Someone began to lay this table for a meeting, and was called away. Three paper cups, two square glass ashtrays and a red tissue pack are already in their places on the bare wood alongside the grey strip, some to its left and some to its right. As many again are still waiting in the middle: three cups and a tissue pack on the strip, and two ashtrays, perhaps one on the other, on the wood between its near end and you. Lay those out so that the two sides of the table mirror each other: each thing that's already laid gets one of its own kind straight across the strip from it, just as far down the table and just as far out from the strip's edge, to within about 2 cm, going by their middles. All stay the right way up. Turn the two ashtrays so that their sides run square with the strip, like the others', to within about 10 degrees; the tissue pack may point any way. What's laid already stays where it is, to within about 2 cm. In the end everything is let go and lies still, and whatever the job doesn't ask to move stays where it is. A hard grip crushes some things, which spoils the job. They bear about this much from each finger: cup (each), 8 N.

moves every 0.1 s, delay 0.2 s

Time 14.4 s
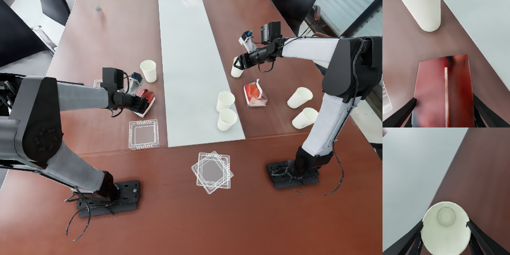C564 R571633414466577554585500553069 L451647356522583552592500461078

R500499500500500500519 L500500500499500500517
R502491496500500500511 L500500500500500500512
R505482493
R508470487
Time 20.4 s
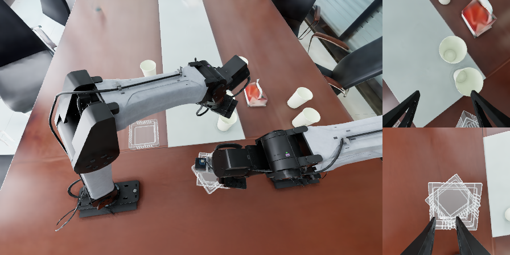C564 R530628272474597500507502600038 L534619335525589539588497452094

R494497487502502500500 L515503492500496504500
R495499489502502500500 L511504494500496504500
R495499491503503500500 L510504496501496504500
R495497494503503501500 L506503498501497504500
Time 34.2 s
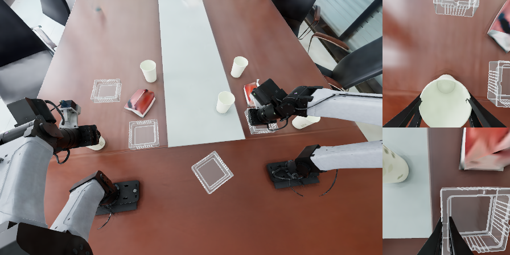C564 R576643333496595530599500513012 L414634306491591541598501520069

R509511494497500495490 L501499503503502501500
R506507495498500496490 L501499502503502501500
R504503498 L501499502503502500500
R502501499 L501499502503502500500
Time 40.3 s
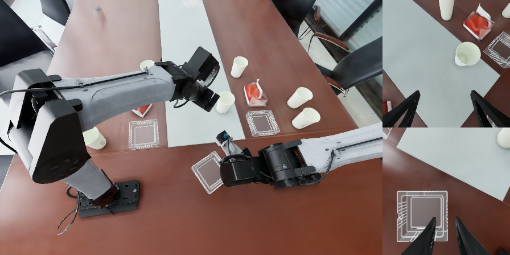C564 R539636287476590535582500557037 L522617346537581546577500437093

R501501499 L541501513503510499500
R501501499 L541502512503510499500
L535502510503509499500
L529504507502507500500
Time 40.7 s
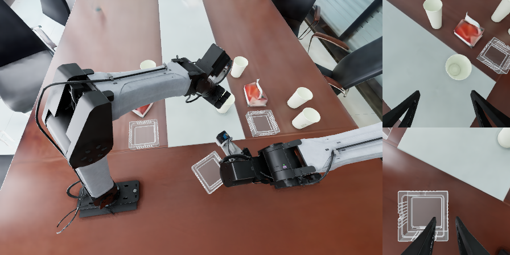C564 R539636287476591534582500557037 L534618351543579544571501430093

L525505505501505500500
L523505505501504500500
L517505502
L514507501
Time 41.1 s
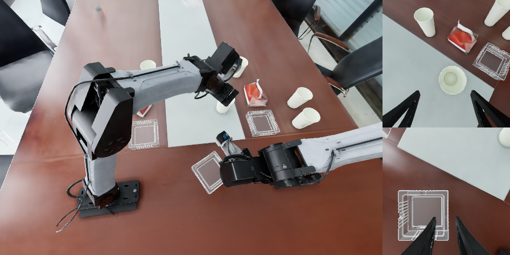C564 R539636286476591534582500557037 L541618353546577543568501426093

L513507501
L514507502
L512508501
L510509501
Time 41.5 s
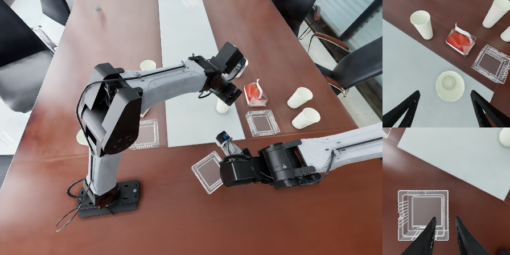C564 R539636286476591534582500557037 L545619354547577543567501425093

L509510501
L510511501
L509509500
L508507500
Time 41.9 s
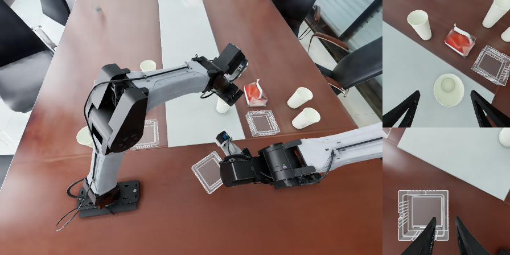C564 R539636286476591534582500557037 L546621355547578542566501425093

L507503501
L506502501
L506502501
L506503501
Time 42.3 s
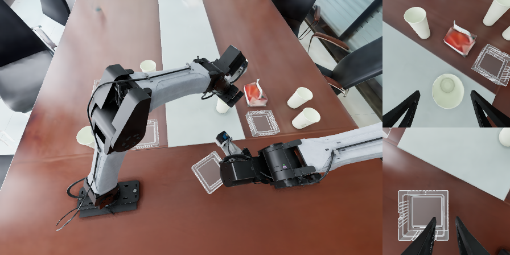C564 R539636286476591534582500557037 L546622355547578542566501425093

L505503501
L503502501
hold
hold
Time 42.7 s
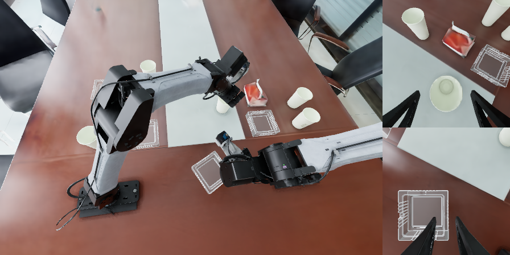C564 R539636286476591534582500557037 L548623354547578541565501424093

hold
hold
hold
hold
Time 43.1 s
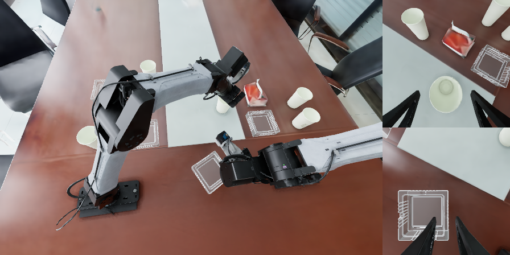C564 R539636286476591534582500557037 L548622355547578542566501424093

R500509500 L499510500
R500518500 L500519500
R500525500 L499527500
R501528500 L498534499
R498521500 L499530499
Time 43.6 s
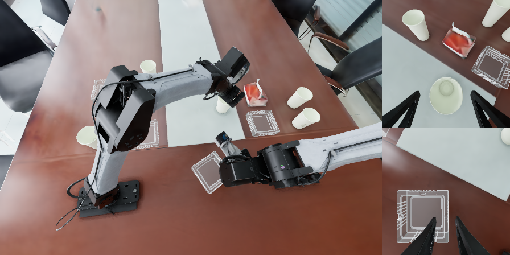C564 R540640286477591534582500557037 L549624355547577543566501425093

R496515500 L499522500
R496508500 L500512500
R498505499 L499507500
R500504500 L498507499
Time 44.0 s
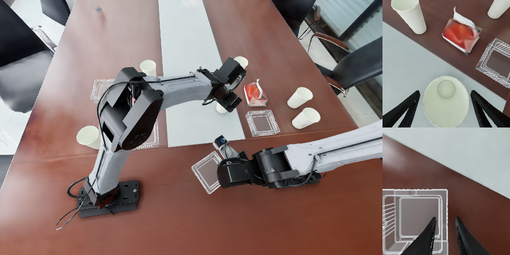C564 R539645286476591534582500557037 L548631355547578542566501425093

R501504500 L497509498
R502505501 L497509497
R502505500 L497509497
R502505501 L497509497
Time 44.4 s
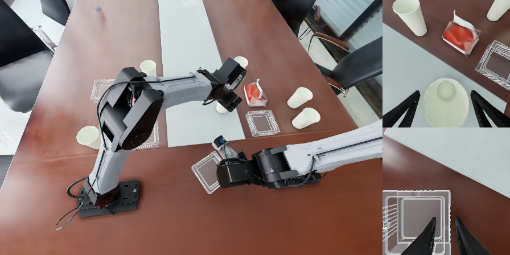C564 R539645286475591534582501557037 L549631355547577543566501425093

R501503500 L497509497
R500501500500500500488 L497508498499500501482
R500501500500500500488 L498505499499500500482
R500501500500500500467 L499502500500500499482
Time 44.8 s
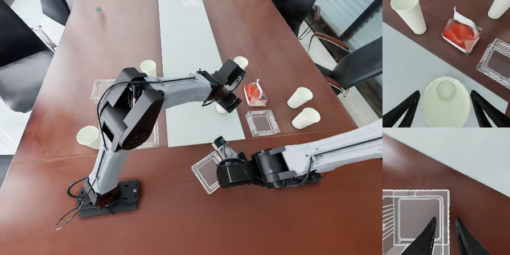C564 R539646286476591534582500557033 L548633355547578542566501425086

R501501500500500500473 L500501500500500499491
R501501500500500500488 L500500500500500500495
R503501501501500499488
R503501501501500499488
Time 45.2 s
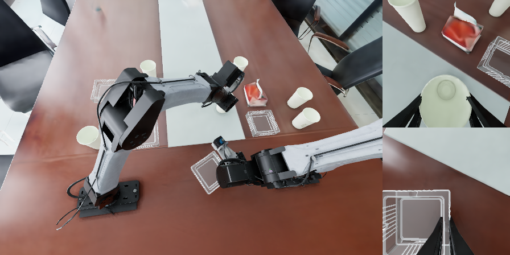C564 R538646286474591533582503557013 L548634355547578542566501425069

R503501502
R502494502 L498492498
R502487502 L496485497
R498477502 L490475492
R495467502 L484466486
R493467501 L482464484
R489469500 L483463485
R485474500500500505490 L490471491
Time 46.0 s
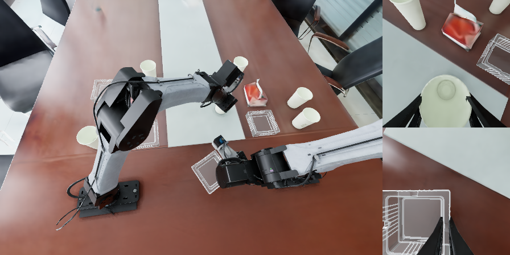C564 R540643286480592534582496557012 L545631352545579541566501425069

R483476499499500508490 L493482494
R482479499499500509490 L495488496
R481480499499500509490 L496489496
R480480499499501510490 L496488497
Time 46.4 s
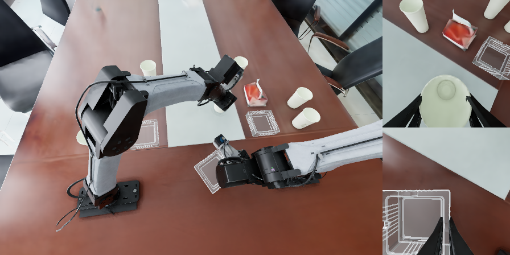C564 R541642287483592535581493558012 L543626350546578542566501425069

R480480499499501510490 L497487497
R481481499499501510490 L498487498
R486485499499501508490 L499488499
R491491500499501505490 L500492500
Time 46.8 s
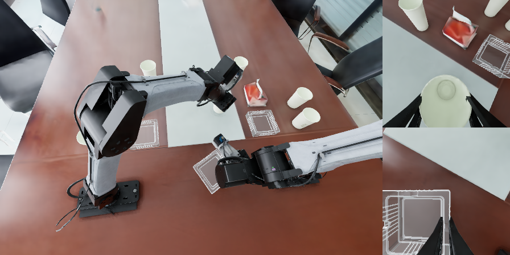C564 R539639286480592534581496558012 L543625350546579542566501425069

R495496500 L500498500
R498500500
hold
hold
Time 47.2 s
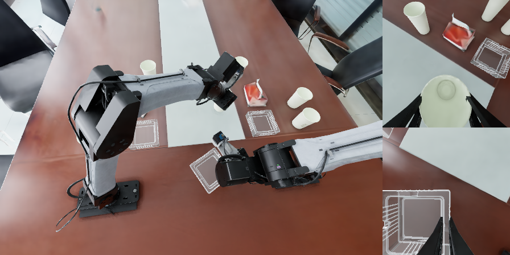C564 R537636286477591534582500558012 L542623350547578542566501425069

hold
hold
hold
L495499500
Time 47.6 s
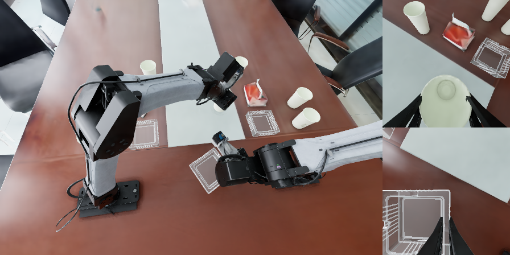C564 R536636286476591534582500557012 L542623350547578542566501425069

L489497499
L479495497500499500500
L472491497501497499500
R503495503 L466487500501494498500
R505490505 L466485502502492497500
R512485513 L466487502502491497500
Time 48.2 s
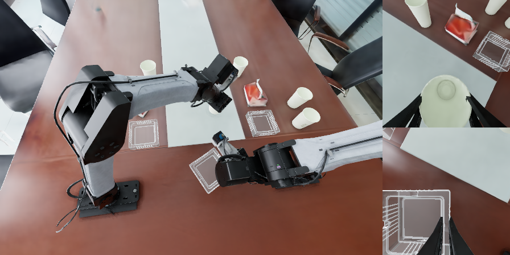C564 R536636286476591534582500557012 L534623347544580542568501426069

R518480519 L466490501502490498500
R523481524501500499490 L465491502502489498500
R528486525500500498490 L465491503503488498500
R533494525500500495490 L464491504503488498500
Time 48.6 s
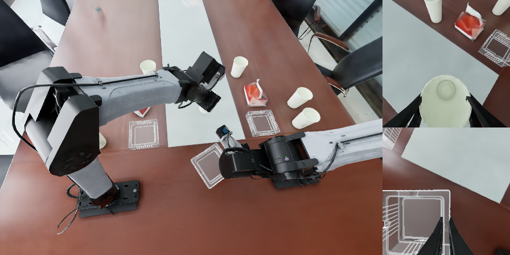C564 R538630292473590535584504554012 L523621345541579545573501432069

R536499525500499494490 L464492503503488498500
R535500524499499494490 L463492503502487499500
R533500523499498495490 L463493503502487499500
R531500522498498495490 L463493503502487499500
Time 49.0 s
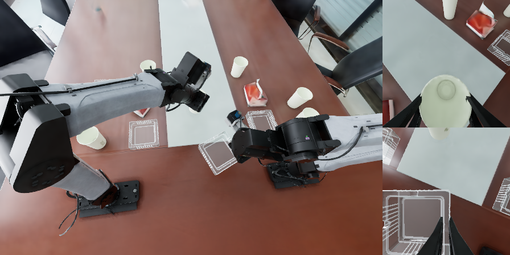C564 R546626301474589537586504550012 L511619344536579550581501441069

R530501521498498495490 L461496501501488500500
R531501522498498495490 L458497500501487500500
R533501524498497496490 L455497499501486500500
R534501525498497496490 L452498497500486501500
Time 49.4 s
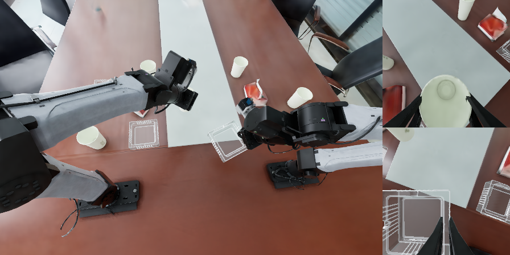C564 R555623311477589539589503546012 L500617344531577555587500451069

R526503517497496497490 L463498498500489501500
R523504515497495497490 L463499498500489501500
R523504517496494497490 L461501497499488501500
R527503522496496498490 L453502496499486502500
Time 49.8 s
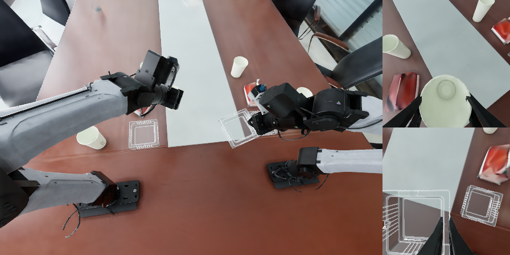C564 R564620321479589541591502541012 L488614344525576560592500461069

R521503517497495499490 L462500497499488502500
R517501515497494500490 L462500497499489501500
R516499517497493501490 L461502496499489501500
R519497523497495502490 L453503494498487501500
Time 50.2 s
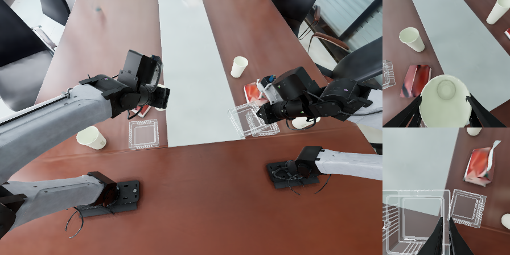C564 R574620330484590541593500537012 L476613343518576562596500473069

R513496520498495502490 L464502495498490501500
R510494522498493503490 L465502495499490501500
R510494525498493503490 L463504495498490501500
R514493530498494504490 L456506493498488501500
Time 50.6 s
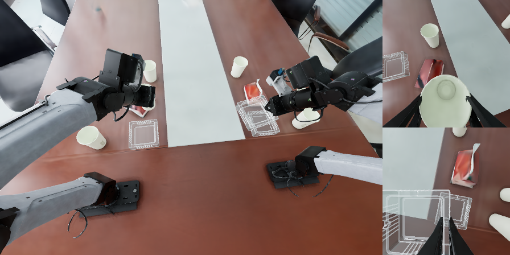C564 R584619337487591540594499533012 L463612342510576564599500485069

R509494524500494504490 L465503495498491501500
R505494522500493505490 L470504494498493501500
R504495522500493505490 L471504495498494501500
R507494527500494506490 L466506494498493501500
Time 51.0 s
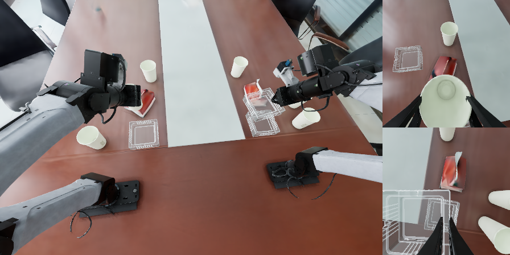C564 R592618345489591539595498530012 L450612341501576565600500499069

R511494530500496506490 L465506494498492501500
R511494530501496506490 L466506494498493501500
R509494530501495506490 L467507495498493501500
R509495530501495506490 L467508495498493500500
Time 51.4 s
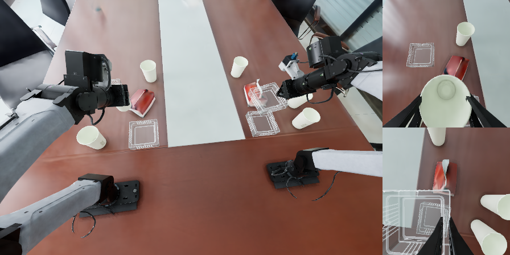C564 R599617354490592538596499527012 L438612339493576564599501511069

R509496531501495506490 L467508495499493500500
R510497531501496506490 L467509496499493500500
R510498531501496507490 L468508497500494500500
R510499531501496507490 L468509499501494500500
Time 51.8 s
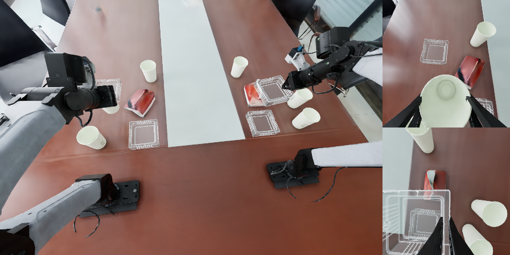C564 R607616363491592538597499525012 L425615337485578561597501523069

R511499531502496507490 L468511501501494501500
R511500531502496507490 L469515502501494501500
R511501531502496507490 L470518503501494500500
R510502531502496507490 L474520503501495500500
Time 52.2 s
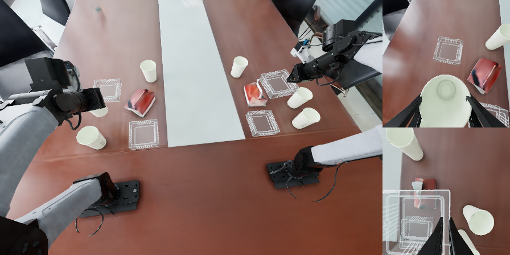C564 R615616372492592538598499521012 L414617335478577560594501533069

R510504531502497507490 L478519504501496500500
R510506531501497507490 L485518506
R510507531501497507490 L488517506502500501500
R511509531502497507490 L491517506
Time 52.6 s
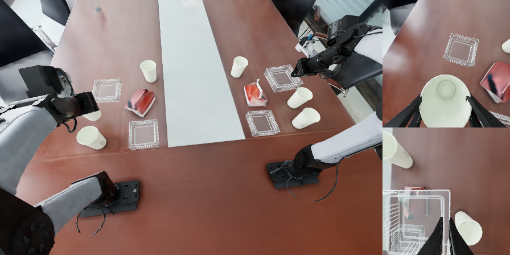C564 R622617381493592539598499518012 L407623334474578557592501540069

R510511529502497507490 L493517506
R510513528502497507490 L494517507
R509515529502498507490 L496517506
R509519529502498508490 L497515506
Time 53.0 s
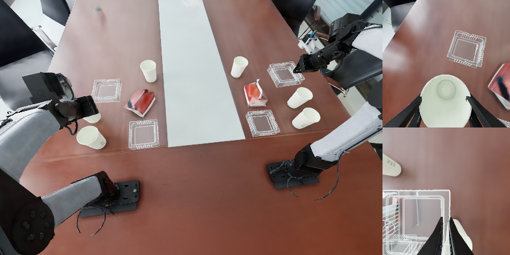C564 R630621389494592538599500515012 L405629334474578557591501541069

R508521528502498508490 L498512506
R506525525502498508490 L498507506
R504528523502498507490 L498504505
R500528519503497507490 L499503504
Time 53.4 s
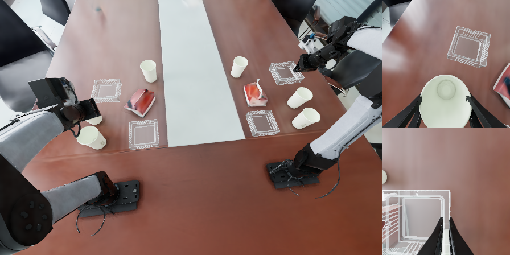C564 R636627397495592538599500512012 L404632334474577558591501541069

R498527517503497507490 L499504503
R496523514504496507490 L499505502
R494521511503496507490 L499505502
R492522508503496507490 L500505501
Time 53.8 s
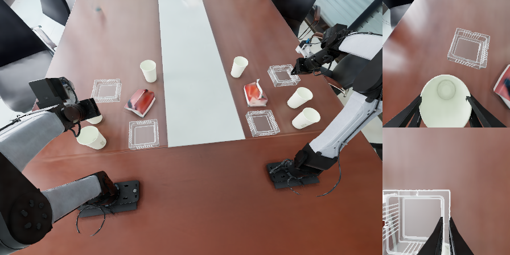C564 R639635401496592538599500510012 L404632335473577559592501540069

R490523504502496507490 L500502501
R489522501501495508490
R489522500500495508490
R488521500500495508490
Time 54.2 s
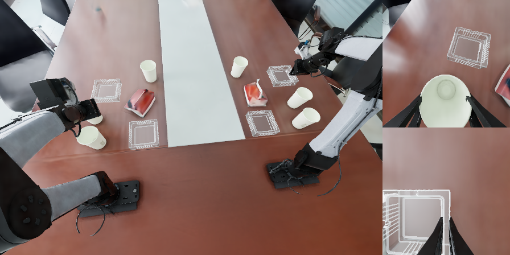C564 R640638403496591541600499510012 L404633335474577559592501539069

R488521499500496508490
R488520498499496508490
R487521498499495508490
R487521498499495508490
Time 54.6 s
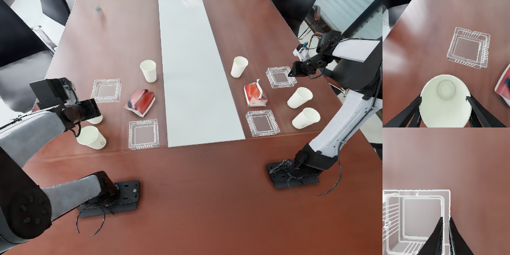C564 R641641404496591541600500510012 L404633335474577559592501539069

R487518498500495508490
R487516497500495508490
R487513497500495508490
R487512497499495508490
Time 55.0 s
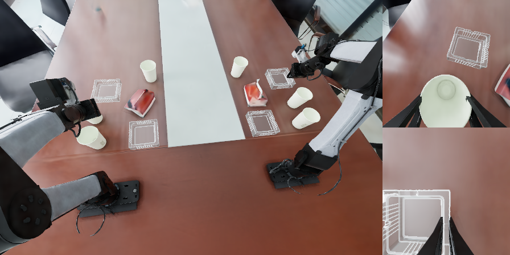C564 R641643404496591541600500510012 L404633335474577559592501539069

R488512497499496508490
R488512497499496508490
R488511497499496507490
R490507497500496505490
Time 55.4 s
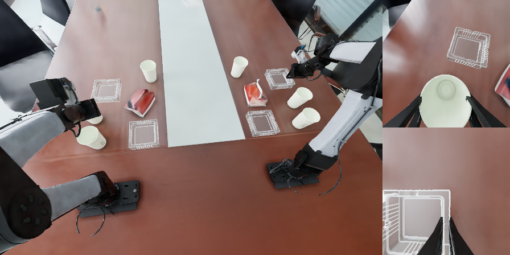C564 R640644404494591541599502511012 L404633335474577559592501539069

R492503498500497504490
R495502499
R498501499
hold
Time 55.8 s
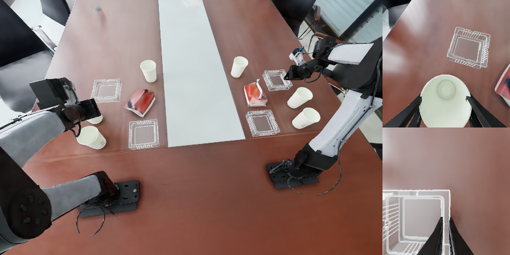C564 R638646403489591541599506514012 L404633335474577559592501539069

hold
hold
R500500499499501500527 L500500500499499500519
R500500499499501500527 L500500500500499500519
